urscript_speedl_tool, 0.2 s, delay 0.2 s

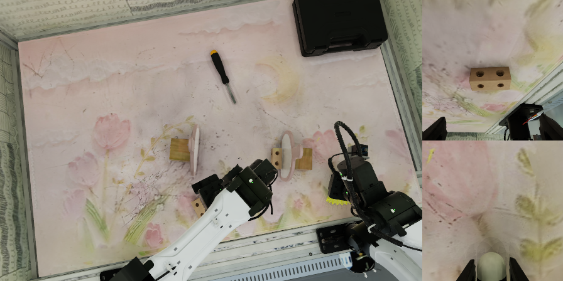R 358 799 9, 7 95 31, 99 -2 -17, 33. L -7 742 -65, -32 93 -19, 46 -3 -89, 89. Camera 832, 0 99 15, 100 0 0

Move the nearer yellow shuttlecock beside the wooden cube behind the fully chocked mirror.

speedl(in_tool([-0.001, -0.002, -0.002, -0.01, 0.01, -0.01]), a=5) # right
rq_move(170) # right
speedl(in_tool([-0.003, 0.003, -0.002, 0.03, -0.02, 0.01]), a=5) # left
rq_move(4) # left
